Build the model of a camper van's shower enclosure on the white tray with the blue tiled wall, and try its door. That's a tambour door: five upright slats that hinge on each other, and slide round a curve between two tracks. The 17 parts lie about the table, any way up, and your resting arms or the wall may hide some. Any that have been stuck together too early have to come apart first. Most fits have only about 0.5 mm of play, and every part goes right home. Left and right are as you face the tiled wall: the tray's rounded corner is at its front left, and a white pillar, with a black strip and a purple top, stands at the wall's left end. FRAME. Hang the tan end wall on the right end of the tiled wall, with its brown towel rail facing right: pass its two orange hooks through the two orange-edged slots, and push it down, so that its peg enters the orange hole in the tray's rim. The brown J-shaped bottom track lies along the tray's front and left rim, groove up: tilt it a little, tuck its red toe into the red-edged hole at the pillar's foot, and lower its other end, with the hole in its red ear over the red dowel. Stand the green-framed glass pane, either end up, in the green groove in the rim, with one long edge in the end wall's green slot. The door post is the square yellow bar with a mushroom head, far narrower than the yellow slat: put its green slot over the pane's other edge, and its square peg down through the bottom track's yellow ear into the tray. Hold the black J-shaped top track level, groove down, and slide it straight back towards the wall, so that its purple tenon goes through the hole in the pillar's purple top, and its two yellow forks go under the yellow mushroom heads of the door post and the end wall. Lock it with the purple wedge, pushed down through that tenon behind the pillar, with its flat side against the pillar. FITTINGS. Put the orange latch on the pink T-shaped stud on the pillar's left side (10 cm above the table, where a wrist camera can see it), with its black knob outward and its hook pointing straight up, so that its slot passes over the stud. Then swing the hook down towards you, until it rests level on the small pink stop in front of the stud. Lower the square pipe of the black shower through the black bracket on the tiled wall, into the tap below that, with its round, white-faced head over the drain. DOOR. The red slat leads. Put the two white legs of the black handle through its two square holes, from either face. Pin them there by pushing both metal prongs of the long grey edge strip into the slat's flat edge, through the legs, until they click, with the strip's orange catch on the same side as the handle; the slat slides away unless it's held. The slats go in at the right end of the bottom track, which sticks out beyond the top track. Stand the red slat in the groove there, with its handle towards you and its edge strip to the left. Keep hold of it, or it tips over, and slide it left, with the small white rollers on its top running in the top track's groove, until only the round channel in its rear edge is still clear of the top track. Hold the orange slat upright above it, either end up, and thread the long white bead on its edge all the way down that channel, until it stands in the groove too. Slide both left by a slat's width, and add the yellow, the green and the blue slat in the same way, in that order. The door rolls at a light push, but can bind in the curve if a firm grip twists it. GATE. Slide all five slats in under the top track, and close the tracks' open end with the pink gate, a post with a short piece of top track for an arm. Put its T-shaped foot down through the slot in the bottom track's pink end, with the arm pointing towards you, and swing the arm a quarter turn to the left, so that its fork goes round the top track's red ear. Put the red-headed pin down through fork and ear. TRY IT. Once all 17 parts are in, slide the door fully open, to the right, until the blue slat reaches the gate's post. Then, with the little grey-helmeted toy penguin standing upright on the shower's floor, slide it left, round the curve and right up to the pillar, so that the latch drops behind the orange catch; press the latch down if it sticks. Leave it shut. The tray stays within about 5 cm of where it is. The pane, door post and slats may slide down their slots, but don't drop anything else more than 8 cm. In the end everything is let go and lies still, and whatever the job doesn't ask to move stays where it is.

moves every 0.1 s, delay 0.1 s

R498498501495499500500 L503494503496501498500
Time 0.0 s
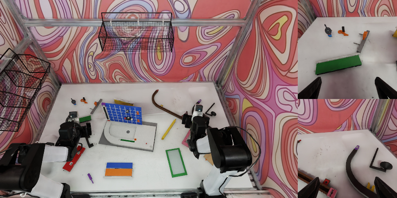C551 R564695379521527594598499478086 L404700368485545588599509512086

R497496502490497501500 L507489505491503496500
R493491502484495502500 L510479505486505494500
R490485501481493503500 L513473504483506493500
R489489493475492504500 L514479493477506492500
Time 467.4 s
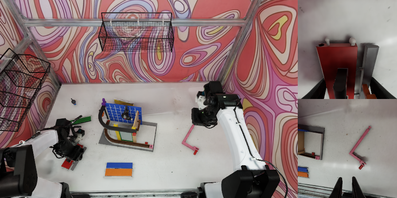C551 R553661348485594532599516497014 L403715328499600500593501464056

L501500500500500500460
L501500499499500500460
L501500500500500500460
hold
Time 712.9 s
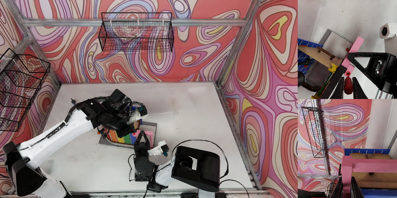C551 R493675338502501600498600499011 L482664338543588519537502407012

R502502503 L501506501
R502502503 L502502502
R501502502 L502501502
R501502502 L501502501
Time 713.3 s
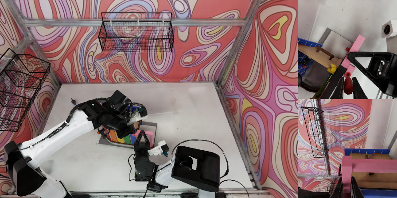C551 R493676338502501600498600499011 L483665339543588519537502407012

R501502502 L501502501
R501502502
R501502502
R501502502
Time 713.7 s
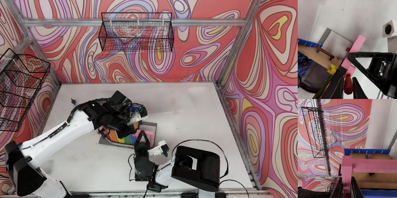C551 R493676338502501600498600499011 L483666339543588519537502407012

R501502502
R501502501
R501502501
R501502501
R501502501
R501502501 L500500499
R501501501 L500503499
R501502501 L500504500
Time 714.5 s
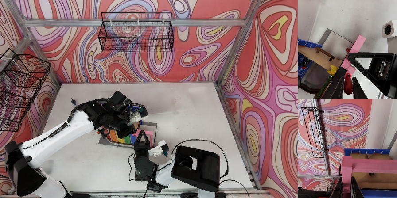C551 R493676338502501600498600499011 L483666339544588520537502407012

R501501501 L500505500
R501501501 L500506500
R501501501 L500507500
R501501501 L499507500
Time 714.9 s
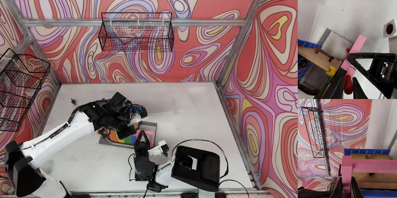C551 R493676338502501600498600499011 L483668339544588520537502407012

R501501501 L500506500
R501501501 L500505500
R501501501 L499505500
R501501501 L499504500
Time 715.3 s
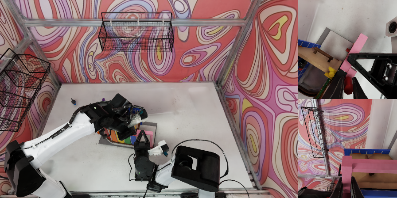C551 R493676338502501600498600499011 L483670339544588519537502407012

R501501501 L499502500
R501501501
R501501501
R501501501
R501501501
R501501501
R501501501
R501501501
R501501501
R501501501
R501501501
R501501501
R501501501500500499514 L500501500500499500514
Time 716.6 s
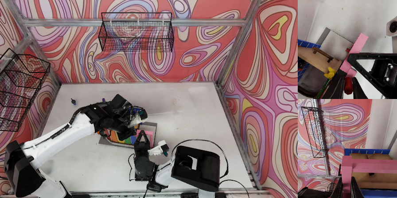C551 R493676338502501600498600499011 L483670339544588520537502407012

R500500500500500500512
R500500491500500500510 L500501500500499500496
R493501476 L501498501500499499488
R493502463499496498500 L501497501501500499504
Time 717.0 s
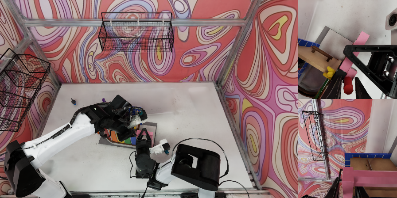C551 R494675338504501600497600500022 L482671339543588520537502407015

R495503455499495495500 L502497501500500499511
R504501459498495488500 L498490499500500499506
R510495466498496483500 L495483497
R516492477498498478500 L486472495
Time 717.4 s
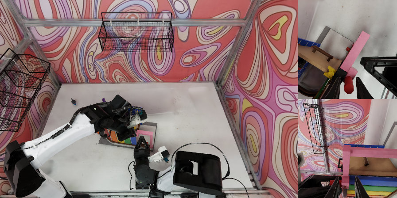C551 R494675329499501600503600499022 L482671339543588519537502407023

R517495482498498473500 L480462493
R518502487498499471505 L469468492499498497500
R517505490497500470505 L461481491498497497500
R516505491498500473500 L458495490495497497500
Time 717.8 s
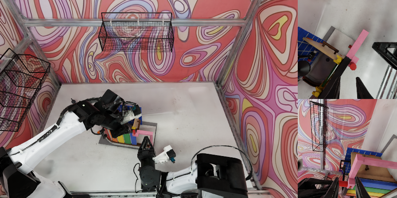C551 R500670327500503600524597497027 L471660339545586524543503410023

R517505493498501474500 L458509489494497498500
R518505494498501474500 L460516490495497497500
R519504495497502475500 L462518490496497497500
R520503498497503476500 L464517494499496496500
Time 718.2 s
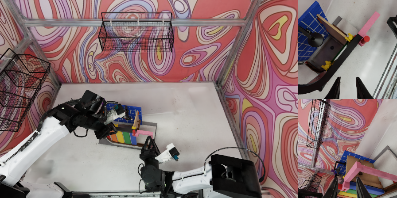C551 R504669327502505600541591495027 L456664337545586524551498414023

R520504501497504476500 L467515499502495495500
R519504502497504476500 L468516502503494494500
R517503503496504476500 L471518507506495494500
R515500504496503478500 L474520513508495494500
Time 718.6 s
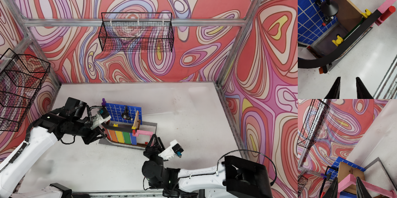C551 R510669330510507599557581489027 L442671336544584531561497421023

R512498505495502479500 L476521516510496495500
R511499506494501479505 L486525520511499494500
R510499506493500479505 L495529523512502493500
R509500505493499480500 L502528524512504493500
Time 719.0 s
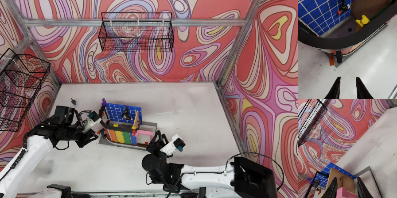C551 R514668334515509598568572483031 L436680339545581538566499425023

R510500506491499478500 L505516520510504494500
R511500508489498477500 L506503516508504495500
R512500510486497476500 L506495511506504496500
R512502509484495476500 L505497506504503497500
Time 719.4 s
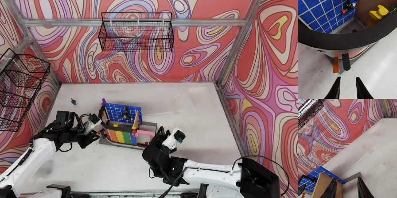C551 R519667340520515597579556475031 L436685343548576544565502424023

R510504508482493476500 L505499503501503498500
R510506506481492476500 L504501502501503498500
R510506505480491478505 L503502501
R510506503479490479505 L502501500
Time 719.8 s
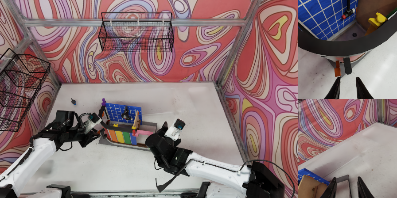C551 R524667346523529593589532468034 L436684344550574544563503423023

R510505501478489481500
R510505500477488483500
R511505498476487485500 L500502499
R512505496475487487500
